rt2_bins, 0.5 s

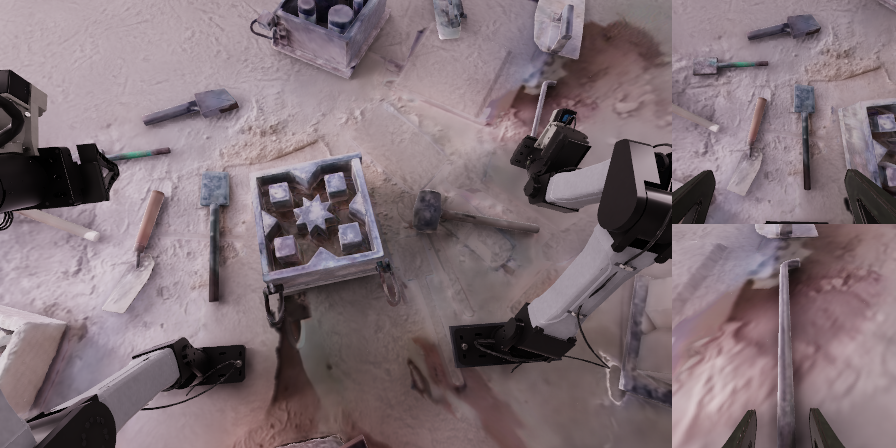R 452 -490 12, 74 -35 -57, -42 -91 0, 38. L 278 360 348, 49 1 -87, 3 -100 1, 92. Camera 60 26 773, 28 -2 -96, -7 -100 0

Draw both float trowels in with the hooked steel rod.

0 128 128 127 128 128 128 149 128 128 128 128 128 128 0
